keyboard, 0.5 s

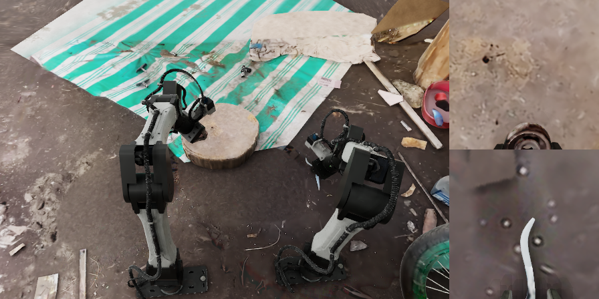R 312 857 481, -21 92 34, 86 0 52, 24. L -96 756 563, 43 86 26, 64 -9 -76, 31. Camera 878, -2 83 55, 100 2 0

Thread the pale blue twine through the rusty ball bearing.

R> f1 L> x31
